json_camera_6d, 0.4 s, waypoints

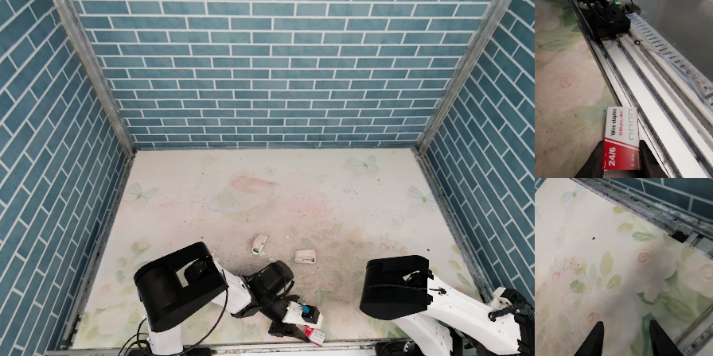R 481 322 766, 22 -9 97, 70 71 -9, 41. L 103 397 800, 75 63 20, -40 67 -62, 31. Camera 880, 2 -64 -77
{"right": {"position": [0.481, 0.322, 0.766], "rotation": [0.677, -0.702, -0.221, 0.703, 0.706, -0.090], "gripper": 0.041}, "left": {"position": [0.103, 0.397, 0.800], "rotation": [0.529, -0.382, -0.758, -0.404, 0.672, -0.621], "gripper": 0.031}}

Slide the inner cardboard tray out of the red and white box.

{"right": {"position": [0.480, 0.319, 0.765], "rotation": [0.690, -0.686, -0.230, 0.690, 0.720, -0.078], "gripper": 0.040}, "left": {"position": [0.108, 0.390, 0.797], "rotation": [0.501, -0.382, -0.776, -0.402, 0.692, -0.600], "gripper": 0.030}}
